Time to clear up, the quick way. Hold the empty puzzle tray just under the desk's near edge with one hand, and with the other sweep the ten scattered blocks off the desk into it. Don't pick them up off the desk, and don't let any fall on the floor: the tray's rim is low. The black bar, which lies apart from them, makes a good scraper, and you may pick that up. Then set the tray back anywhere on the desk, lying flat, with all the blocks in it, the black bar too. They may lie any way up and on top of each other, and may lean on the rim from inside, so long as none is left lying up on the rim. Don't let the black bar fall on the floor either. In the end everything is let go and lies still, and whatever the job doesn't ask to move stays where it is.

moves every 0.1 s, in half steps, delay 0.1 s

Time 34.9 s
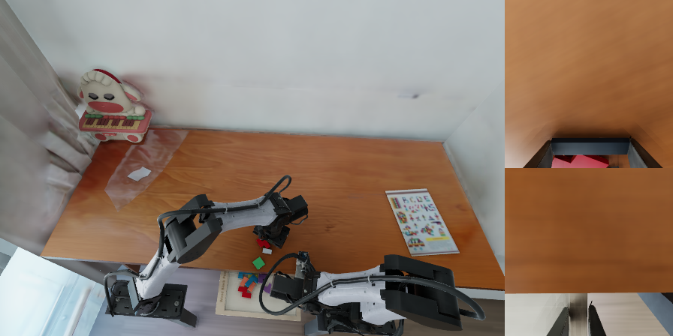C555 R541736292503597525600499493014 L517726329500600505587503450059

L462474424496492496490
L462476424496492496490
L464476422496492496490
L464476422496492494490
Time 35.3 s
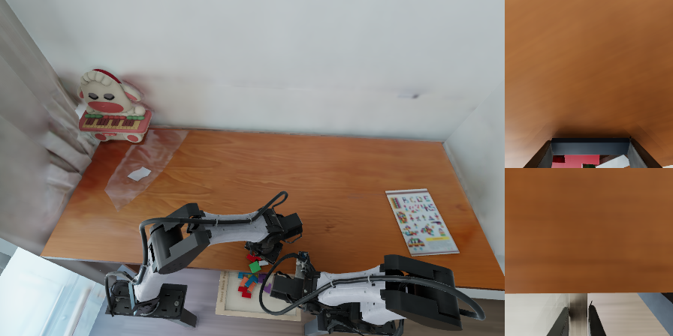C555 R541736292503597525600499493014 L510726316498600504586504450059

L464478422496492494490
L468478432496492494490
L473478439496492494490
L486464465496490492490
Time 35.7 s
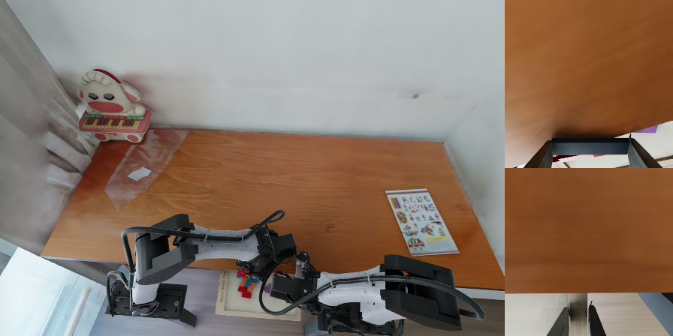C555 R541736292503597525600499493014 L504727304496600502586504449059

L495450484498490492490
L501430510499488490490
L497416526501488490490
L484424539501482484490
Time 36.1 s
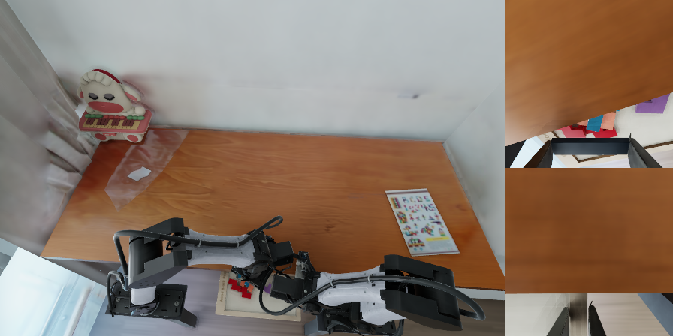C555 R541736292503597525600499493014 L500724300493600500587506450059

L467438552503476482490
L443456549503476486490
L428472544502476492490
L424476542502478492490
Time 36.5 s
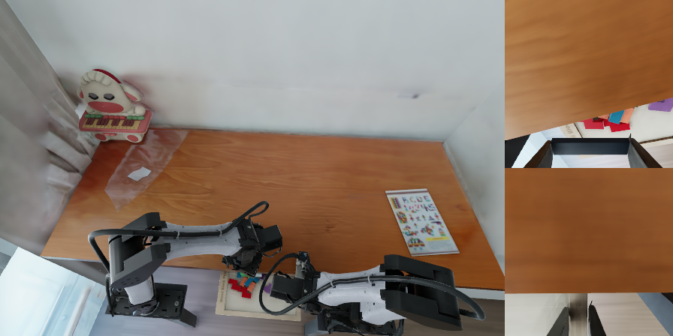C555 R541736292503597525600499493014 L492719306496600500592504460059

L428476546501478490490
L428476546503478490490
L428478546503478490490
L428480542504480492490
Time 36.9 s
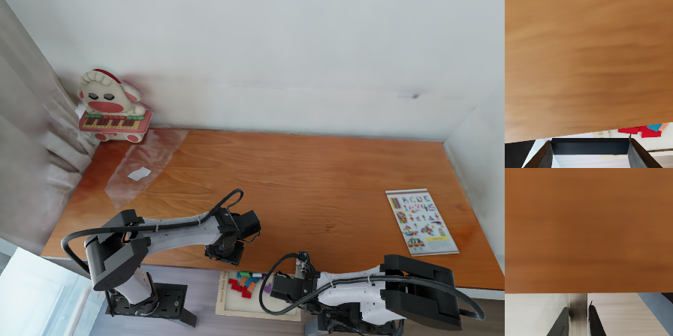C555 R541736292503597525600499493014 L479719313496600499596504473059

L432480542504482492490
L440480537504484492490
L448482533506486492490
L455482526506488492490
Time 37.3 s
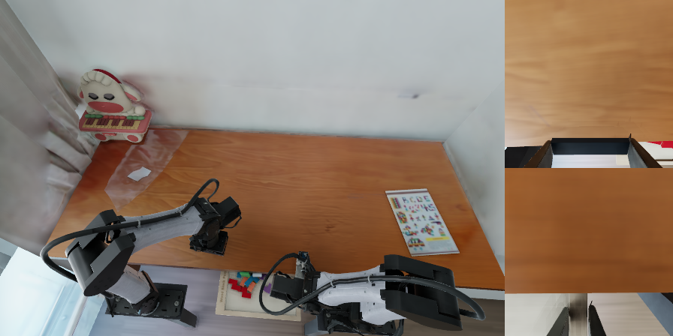C555 R541736292503597525600499493014 L468718319496600498599503484059

L467482520506492492490
L473482519506494492490
L477482517506494494490
L479482515506494494490
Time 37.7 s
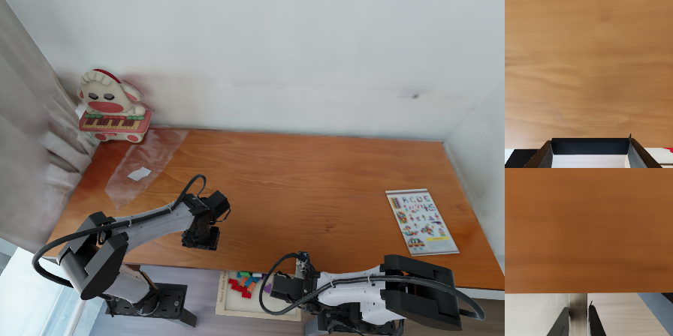C555 R541736292503597525600499493014 L462718321497600498599503488059

L481484515506494494490
L481484513506494494490
L481484513506492494490
L483482513506492494490
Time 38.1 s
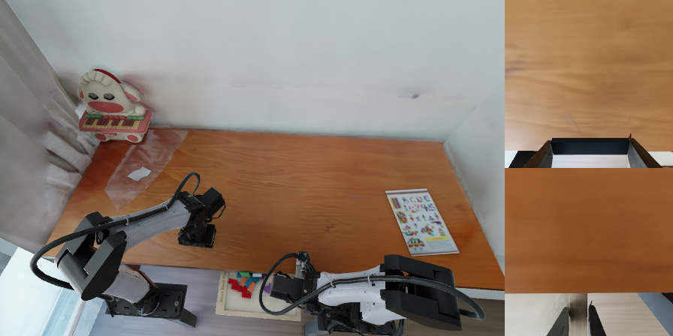C555 R541736292503597525600499493014 L459719323497600498599503490059

L489482513506494494490
L492482508506496494490
L496482506506498494490
L496482506506496494490
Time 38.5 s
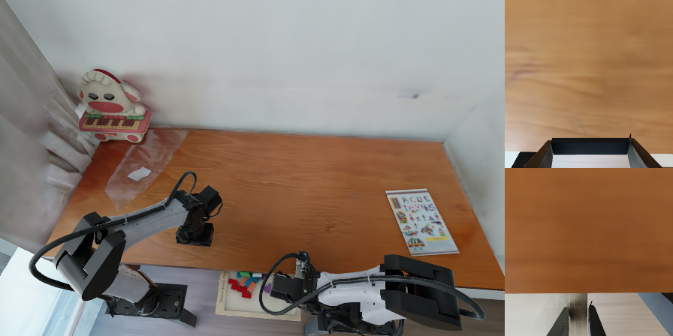C555 R541736292503597525600499493014 L458718324497600498600503491059

L496482506506496494490
L496482506506496494490
L498486504504498496490
L498494500
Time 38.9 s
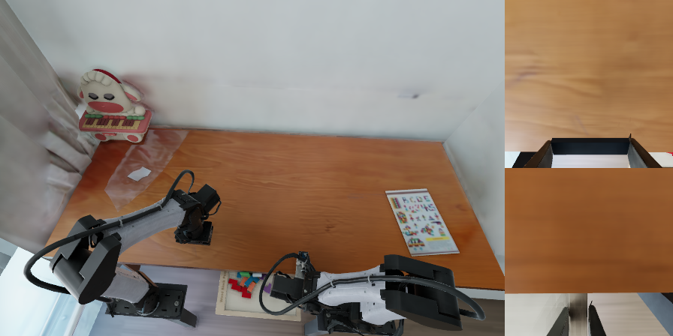C555 R541736292503597525600499493014 L458717325499600500600501492059

hold
hold
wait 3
R487500479
R476500459
